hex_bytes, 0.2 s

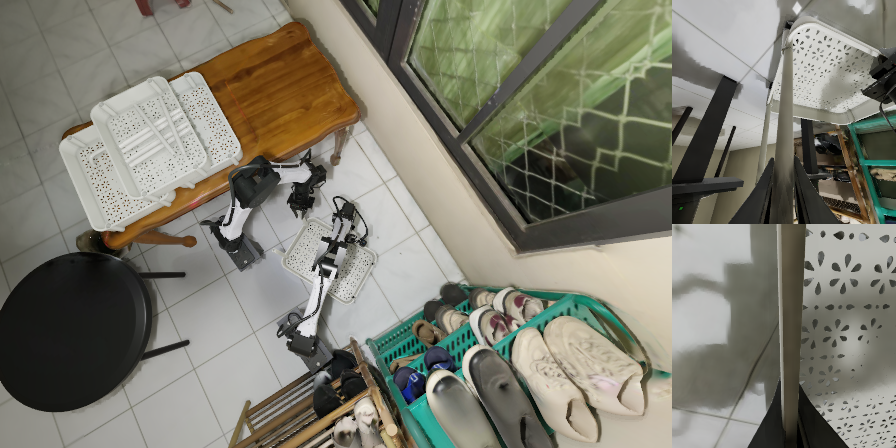R 40 1339 197, 9 98 -17, -51 -10 -85, 4. L -153 1124 256, -14 82 -56, 98 2 -21, 17. Camera 1402, 0 98 19, 100 0 0

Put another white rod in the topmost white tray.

800800800800800800FFF7EA7FE7E57EE80180CFFF
